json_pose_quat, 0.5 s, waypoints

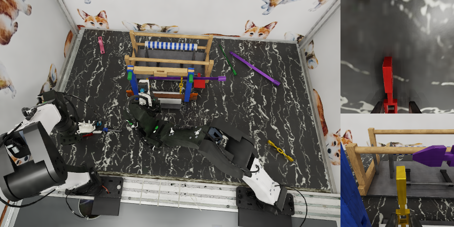R 360 145 112, 98 5 -19, 6 -100 4, 13. L 174 417 16, -4 7 -100, -95 -31 1, 28. Camera -33 35 801, 40 3 -92, 8 -100 1
{"right": {"position": [0.360, 0.145, 0.112], "rotation": [0.004, -0.770, -0.038, -0.637], "gripper": 0.013}, "left": {"position": [0.174, 0.417, 0.016], "rotation": [0.018, -0.808, 0.588, 0.037], "gripper": 0.028}}

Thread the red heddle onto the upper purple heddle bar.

{"right": {"position": [0.360, 0.148, 0.134], "rotation": [0.026, -0.766, -0.030, -0.642], "gripper": 0.000}, "left": {"position": [0.178, 0.419, 0.015], "rotation": [0.023, -0.810, 0.585, 0.037], "gripper": 0.022}}
